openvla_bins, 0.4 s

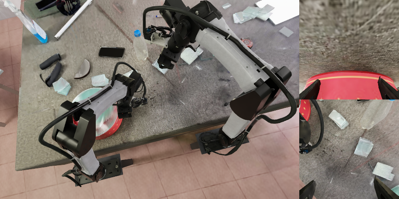R 65 -174 624, -26 14 95, 37 -90 24, 91. L -141 45 793, -26 40 88, 21 91 -35, 90. Camera 776, -9 -34 -94

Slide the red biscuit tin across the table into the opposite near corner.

128 128 128 128 128 128 251 107 132 126 127 119 131 249
